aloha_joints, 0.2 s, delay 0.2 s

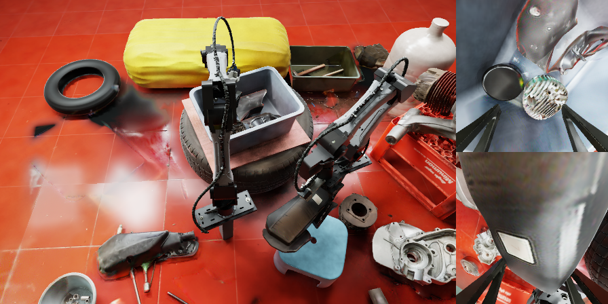R joints 103 71 36 -53 -16 -4, -85 -86 272, -27 -3 -96, 92 28 -27, 82. L joints -19 116 105 -76 10 35, 372 90 362, 1 -19 -98, -82 -57 10, 92. Camera -410 397 1207, 54 -21 -82, -39 -92 -1
[-0.336, 2.025, 1.840, -1.318, 0.178, 0.619, 0.99, 1.795, 1.247, 0.637, -0.930, -0.280, -0.063, 0.88]

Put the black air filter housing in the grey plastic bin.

[0.023, 1.658, 1.655, -1.393, 0.309, 0.555, 1.00, 1.218, 0.902, 0.818, -1.390, -0.273, -0.590, 0.44]
